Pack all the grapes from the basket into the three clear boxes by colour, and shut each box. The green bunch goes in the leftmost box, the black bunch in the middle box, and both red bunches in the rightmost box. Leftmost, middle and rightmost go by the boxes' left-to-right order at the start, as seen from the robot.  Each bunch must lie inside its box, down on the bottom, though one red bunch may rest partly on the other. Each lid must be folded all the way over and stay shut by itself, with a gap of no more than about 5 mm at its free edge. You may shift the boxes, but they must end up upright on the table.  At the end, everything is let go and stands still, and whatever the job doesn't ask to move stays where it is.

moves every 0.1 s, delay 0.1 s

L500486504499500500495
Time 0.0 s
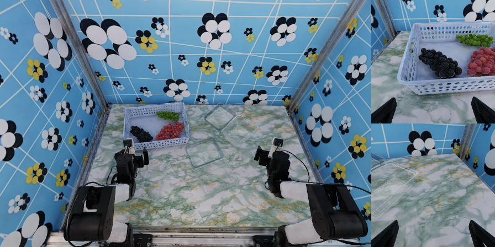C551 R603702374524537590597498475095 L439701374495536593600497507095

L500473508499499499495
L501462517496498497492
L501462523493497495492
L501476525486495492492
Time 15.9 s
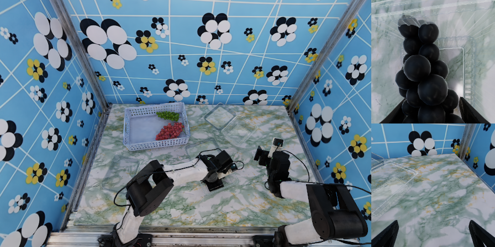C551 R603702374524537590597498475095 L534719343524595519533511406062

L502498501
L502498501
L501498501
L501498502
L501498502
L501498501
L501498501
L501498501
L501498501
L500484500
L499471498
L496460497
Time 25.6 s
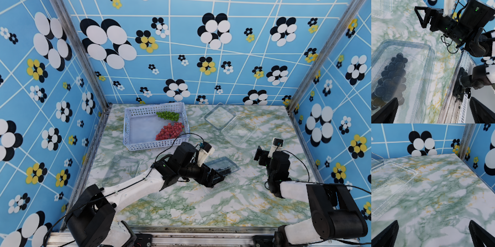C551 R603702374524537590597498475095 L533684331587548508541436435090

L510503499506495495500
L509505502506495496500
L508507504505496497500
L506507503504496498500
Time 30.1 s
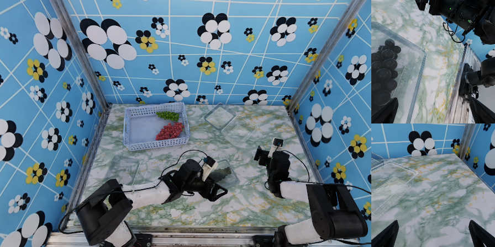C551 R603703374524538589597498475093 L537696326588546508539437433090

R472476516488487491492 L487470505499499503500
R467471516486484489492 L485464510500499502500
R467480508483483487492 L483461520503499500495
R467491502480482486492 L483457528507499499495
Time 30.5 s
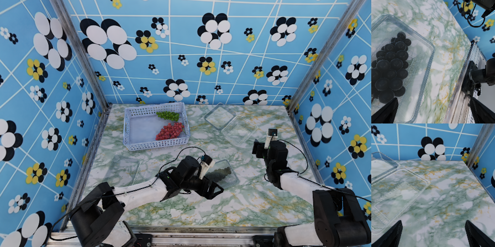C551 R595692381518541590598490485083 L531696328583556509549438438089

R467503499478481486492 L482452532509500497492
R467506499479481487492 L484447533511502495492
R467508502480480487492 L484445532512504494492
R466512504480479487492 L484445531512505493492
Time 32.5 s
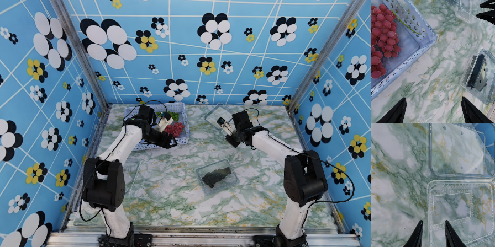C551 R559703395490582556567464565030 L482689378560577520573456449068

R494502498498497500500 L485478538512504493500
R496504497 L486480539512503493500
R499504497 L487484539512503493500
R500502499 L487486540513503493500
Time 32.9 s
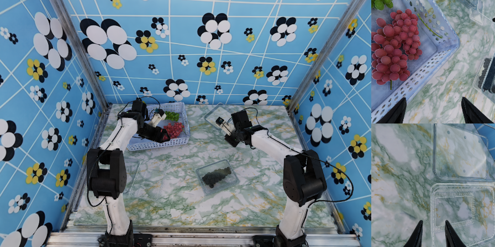C551 R557704394488583554565465567030 L474694386559579519575456451068

L486488541513503493500
L486490541513503493500
L487489539514503493500
L490487536514503492500
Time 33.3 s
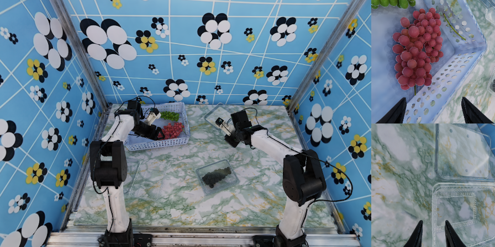C551 R557704394488583554565465568030 L466702394557580518576456453068

L494483533514503492500
L499480532515503492500
L502479530515503492500
L504477528515503493500
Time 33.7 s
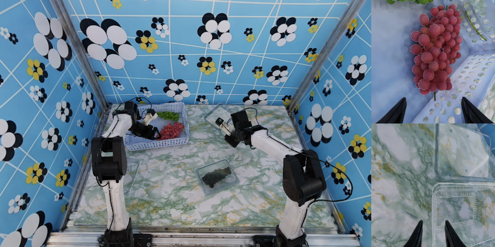C551 R557704394488583554565465568030 L462708397558580517576455453068

L505476529516503493500
L505473529516502493500
L506473529516502493500
L508473529516502493500
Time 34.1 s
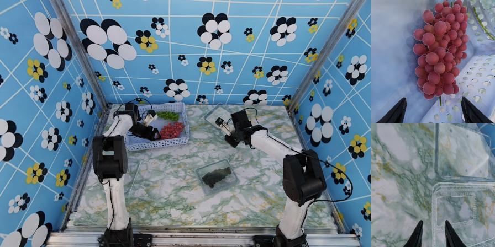C551 R557704394488583554565465568030 L462710398558580517576455453068

L509474529516502493500
L510473528516502493500
L510471526515502493500
L510470525515502493500
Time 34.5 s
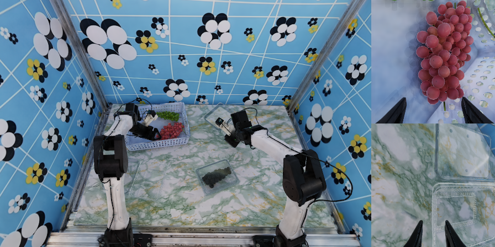C551 R557704394488583554565465568030 L462712399558580518576456453068

L510470524514502492500
L510470523514502492500
L510470523514502493500
L509472521513502493500
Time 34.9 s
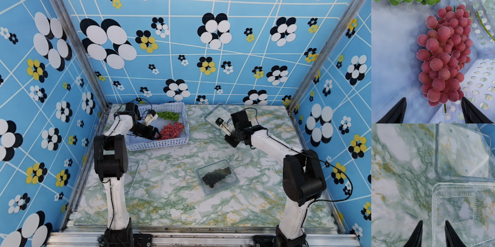C551 R557704394488583554565465568030 L462711401558579520576456451068

L508476516510501494500
L505483509507501496500
L503489503504501498500
L501492501
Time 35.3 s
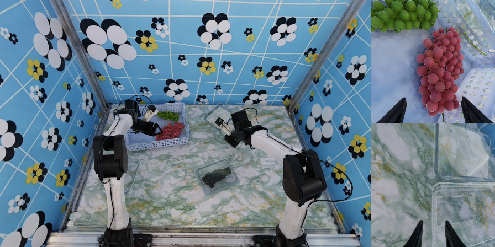C551 R557704394488583554565465568030 L464706405563573526572457446068

L500493500
L500494499
L499494499
L499495499
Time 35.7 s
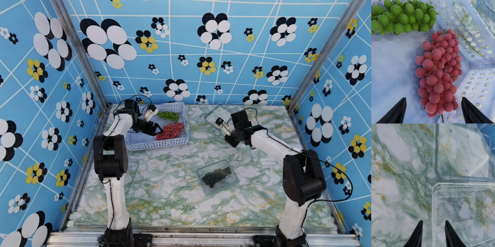C551 R557704394488583554565465568030 L465706405563573526572457446068

L499497499
hold
L499502499
L499503499
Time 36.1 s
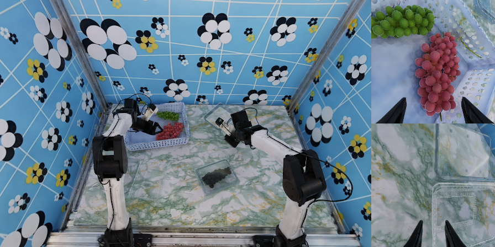C551 R557704394488583554565465568030 L465704405563573527572457445068

L499503499
L500502499
L500502499
L499502499
L499502500
L499502500
hold
R499508505
R498515509
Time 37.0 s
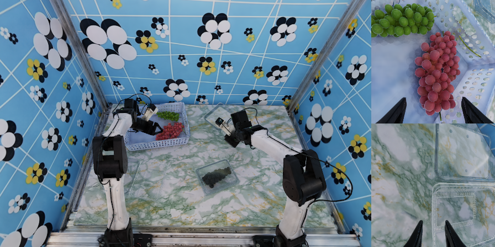C551 R557704394488583554565465567030 L465704405563573527572457446068

R497524514
R496529517
R495525517
R495520517
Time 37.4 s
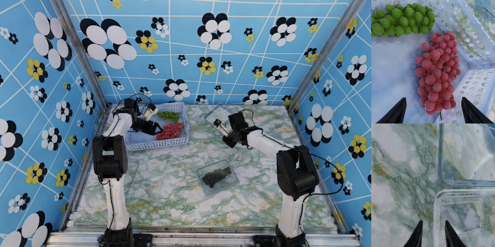C551 R556713398489584553565466568030 L464704405563573527572457446068

R497510512502500501495
R498503508502500501495
R499499504502500501492
R500499503501500501492
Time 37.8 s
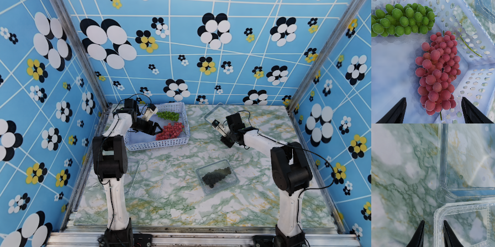C551 R555716401488583554565465568024 L464704405563573527572457446068

R500500502500500501492
R501501501500500500492
R501501500500500500492
R501502500499500500494
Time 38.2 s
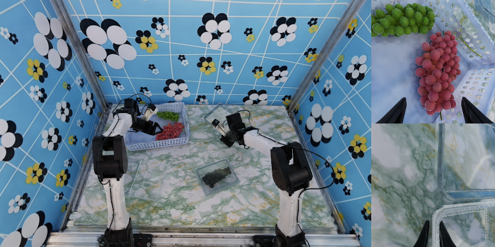C551 R554715402488583555565465567013 L464704405563573527572457446068

R501502500499500500495
R501502499499500500495
R499488498499501500495
R498473497499501500495
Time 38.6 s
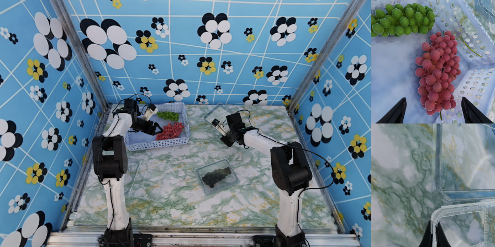C551 R554715402488583555565465567006 L464704405563573527572457446068

R491471496499505500495
R485473494500508501506
R474481489500515501500
R464486484500520500500
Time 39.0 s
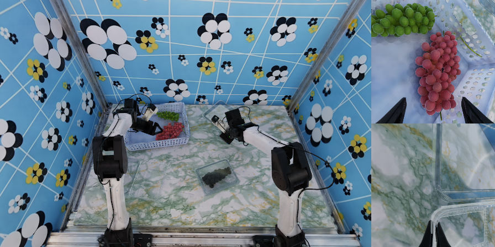C551 R551710402490583554569466564006 L464704405563573527572458446068

R459488485500525500500
R462494487500528500500
R470503486498532499500
R475506484497534498500
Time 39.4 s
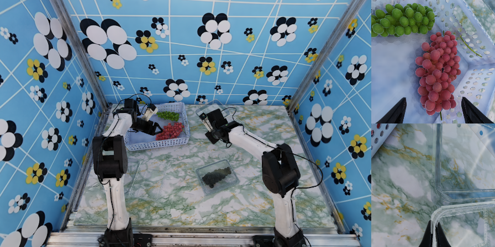C551 R536706400497582557579467552006 L464704405563573527572458446068

R477505483497534497500
R480502482498533497500
R492501482498526496500
R501505483498522495500
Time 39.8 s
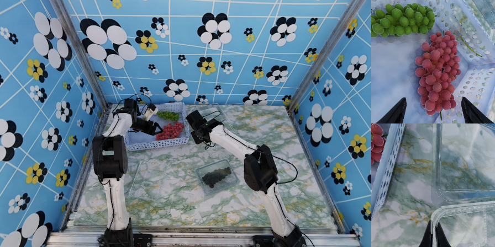C551 R521707397511583554591470527006 L464704405563573527572458446068

R504509484498519494500
R505507489499515495500
R507510490500510495500
R507511489500506494500
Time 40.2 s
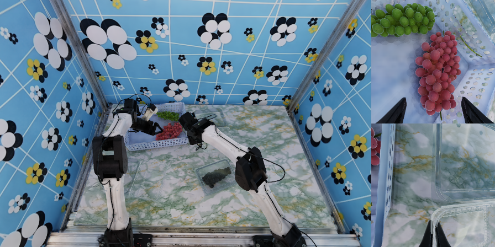C551 R521709396518584550594470516006 L464704405563573527572458446068

R506510492501504495500
R504510494501504495500
R504511495501503496500
R503511496501503496500
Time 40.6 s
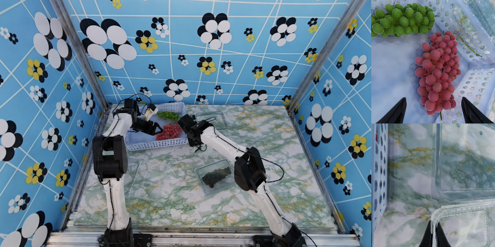C551 R521712395520585549594470514006 L464704405563573527572458446068

R503511496501502496500
R503511495501502495524
R503510495501502495524
R503509495501502495515
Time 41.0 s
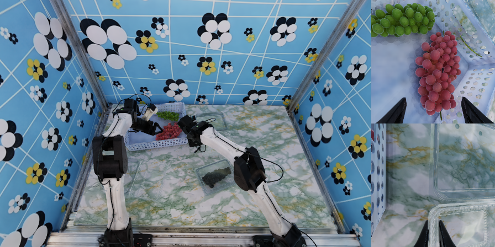C551 R521713395521585549595470513021 L464704405563573527572458446068

R503508494501501495500
R504507494501501495500
R504506494500501495500
R503503495501501496500
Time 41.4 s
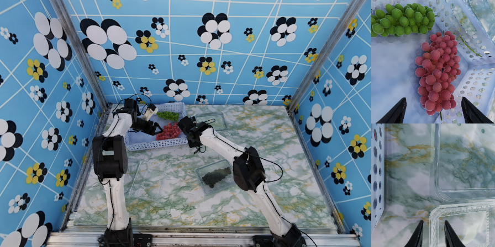C551 R521715395521585549594469512029 L464704405563573527572458446068

R502502495501501496500
R503502496500501497500
R502501497
R501501497
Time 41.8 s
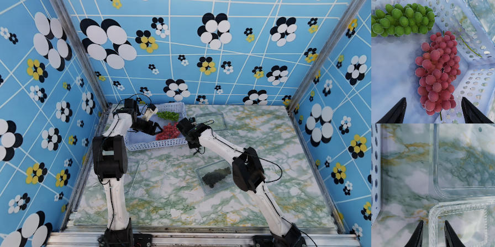C551 R522715394524583550593466511029 L464704405563573527572458446068

R501501497
R501501498
hold
hold
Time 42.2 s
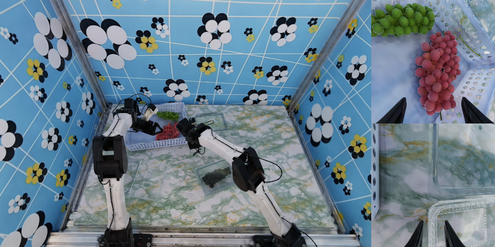C551 R522715394525583550593465511029 L464704405563573527572458446068

hold
hold
R497487495 L506508504500502499500
R494474490 L512516508500504499500
R494464488500500502500 L518524512500504499500
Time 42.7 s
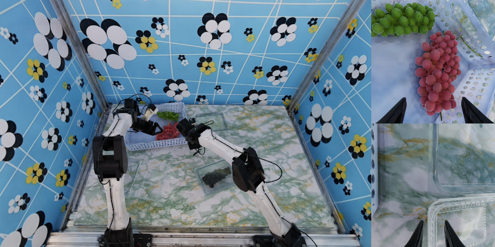C551 R522715392526584548593464512029 L465705406563573526572457446068

R494456490501501504500 L523525512500503499500
R504456495499503508500 L523519511
R513454499498505512500 L520513511
R522453503497507518500 L514510513503499499500
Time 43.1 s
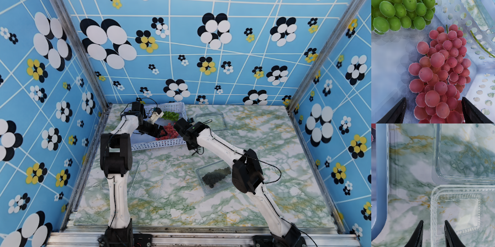C551 R520710389526585546593465513029 L471715407564574522570456443068

R532452508496510523500 L512510512502498500500
R538457510495511526500 L508508509
R537463509494510528500 L505505506
R531471508495508529500 L502503505
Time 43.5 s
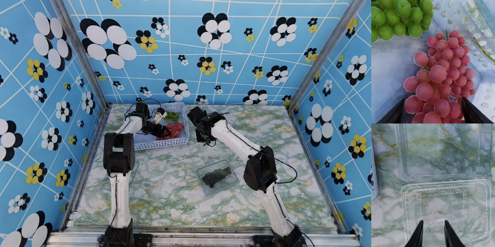C551 R532700390516591538598481504029 L474717410565572524569457442068

R525474508497507530500 L500502504
R523476509499506531500 L500502503500498500495
R524475512501506533500 L500502501500499500495
R525476514503505533500 L501502500500500500492
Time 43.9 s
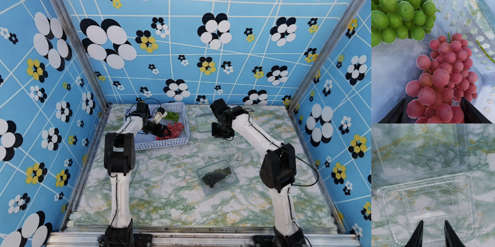C551 R545698391498596529600504493029 L474717411564573525570457443065

R525475516506505534500 L501502499499500500492
R524475517508504533500 L501502498499500500492
R523474517510502533500 L500502499499500500492
R523472519513501533500 L499501499500500500492
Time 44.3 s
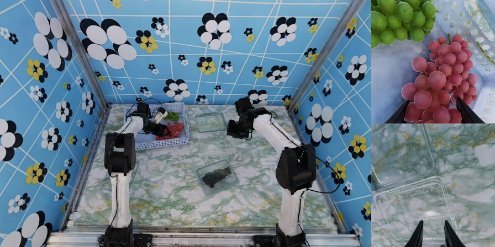C551 R559699393474592529592533480029 L475717411564573525571457444052

R525471519515500532500 L499501499500500500492
R526469520517500531500 L496496498500500500492
R526467521519499530500 L494491496500500500492
R524465520520498527500 L491480495500501500492
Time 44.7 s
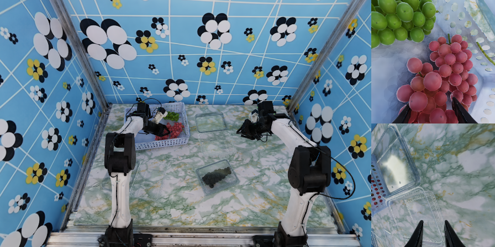C551 R570700395455583535580554474029 L475717411564573525571457444042

R520464518520497524500 L490472493500501500492
R515464516520496520500 L488465493500501500492
R506466513518495514500 L490465496502501500495
R505469510516495512500 L492460499504501499495
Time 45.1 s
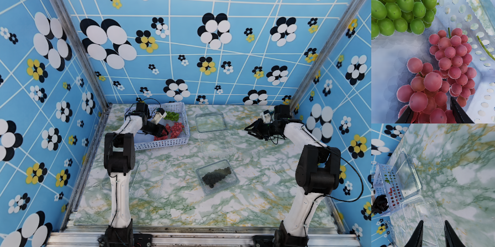C551 R579698399442569544566571476029 L473717409564574522571455445039

R505472508515495510500 L495458500505501499506
R509475507514496510500 L497455500506501499500
R511477506513497509500 L497454501507501499500
R509477506513497508500 L496454501507501499500
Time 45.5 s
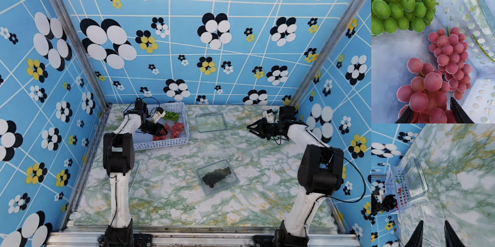C551 R581696400437561548560577481029 L472714408563575520571454446039

R507478506512496507500 L496456502507502499500
R507479505511496507500 L496457502507501499500
R508480505511497507500 L496459501506501499500
R506482505510497505500 L497462500506501499500
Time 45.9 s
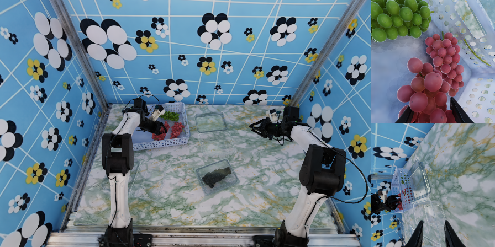C551 R584694401434555550556581484029 L472710408563575520571455446039

R504485504509497504500 L497464501507501499500
R501486504508496503500 L497466501507501499500
R501487503508497503500 L497467502507501499500
R501487503507497503500 L497467501507501499500
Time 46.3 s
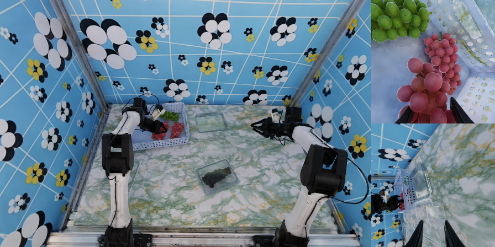C551 R585693401433554551555582486029 L472710408563575520571455445039

R501487503507497503500 L497467502507501499500
R501488503506497502500 L497470502506501499500
R501491503505498501500 L499478502505501498500
R500493502504499500500 L501491500
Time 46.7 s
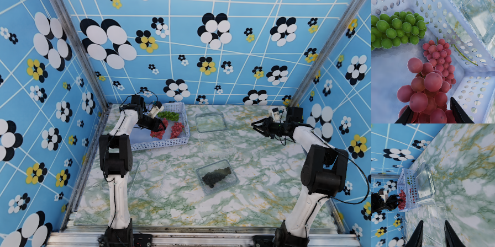C551 R585692401431550552553584489029 L471702409563574524571458443039

R500495502 L502501498
R500496501 L502506498
R500498500 L502506498
R501498500 L501506499
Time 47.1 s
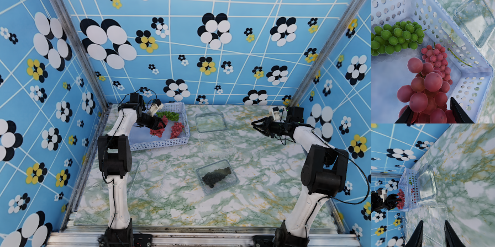C551 R585691402430549553553584492029 L471700409564573525570458442039

L501507499
L500507499
L500507499
L500506499
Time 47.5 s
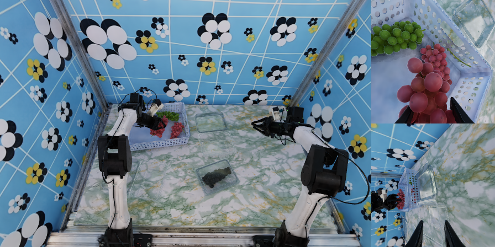C551 R585691402430549553553584492029 L471700409565572524569458442039

L500506500
L500505500
L500504500
L500504500
L500504501
L500503501
L500503501
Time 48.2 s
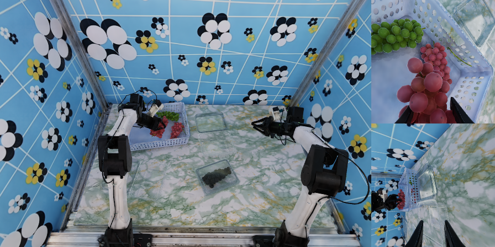C551 R585691402430549553553584492029 L471701408565573524569457442039

hold
hold
hold
hold
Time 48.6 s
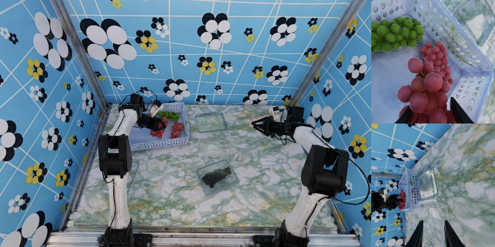C551 R585690402430549553553584493029 L471701408565573523569457442039

R514499500503500505500 L503486500
R529497500507500511500 L507473499501502501500
R526497500507500511500 L512461497501503501500
R513502500505498508500 L515454495502504501500
R495508499501496506500 L522460487501507502500
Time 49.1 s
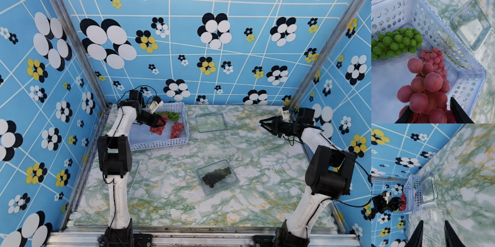C551 R595687402431542559549587495029 L472694410565572525569459441039

R486511499500495505500 L530465481500509502500
R487512499499496504500 L536473478500511503500
R489513498498496504500 L539478478501512503500
R491513499497497503500 L539485478502513503500
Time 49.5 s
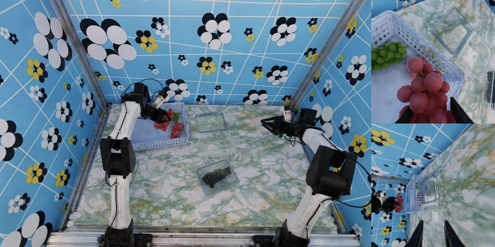C551 R594686402429539558547588499029 L482683406566572520563461433039

R495511499497498503500 L539489480504513504500
R498508499 L539491481505513504500
R500503499 L539491482507513504500
L538491483508513503500
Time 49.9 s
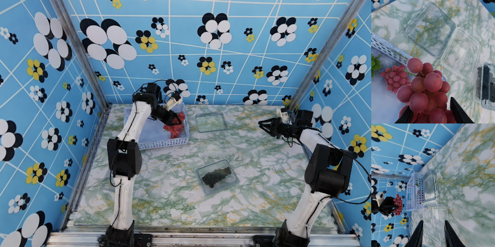C551 R593689402426538556545589498029 L496683400568572512553463424039

L537490485509512503500
L537490486511512502500
L537490487511512502500
L538489486513512501500
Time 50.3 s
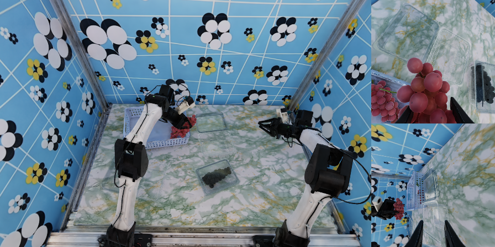C551 R593689402426538556545589498029 L508684395569573506543467416039

L539486487514513500500
L539488487514513500500
L539485488515513499500
L538492488514512500500
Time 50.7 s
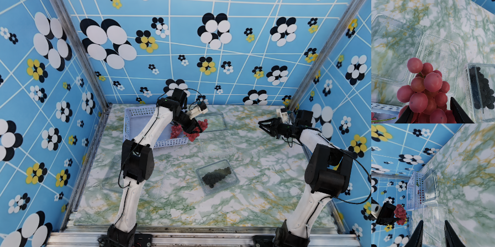C551 R593689402426538556545590498029 L520684390570572503532472409039

L538499489513512500500
L535510490510510501500
L531518491508509502500
L519519496506506503500
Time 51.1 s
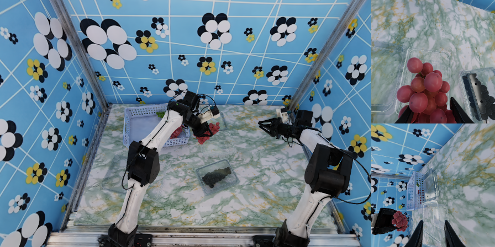C551 R593689402426538556545590498029 L532684386571570500519481404039

L514524498504504504500
L511523500503503503500
L511522499503503503500
L509517499503503503500
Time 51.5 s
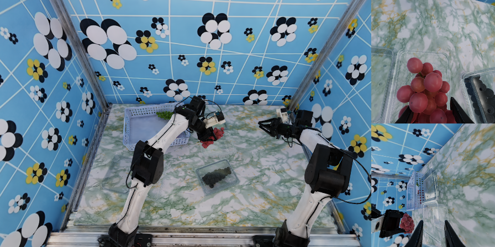C551 R593689402426538556545590498029 L537692384570571497515482403039

L508515498503503503500
L507512498503502503500
L506511499502502503500
L505512499502501503500
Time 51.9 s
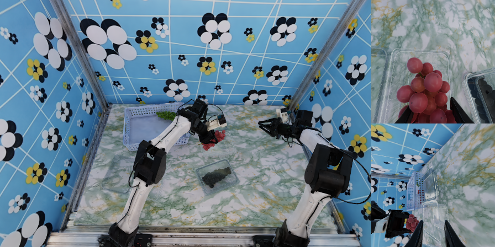C551 R593689402426538556544590498029 L539696383569572496513482402039

L505513499502501503500
L505510499502501502500
L505509498502502502500
L505509498502502502500
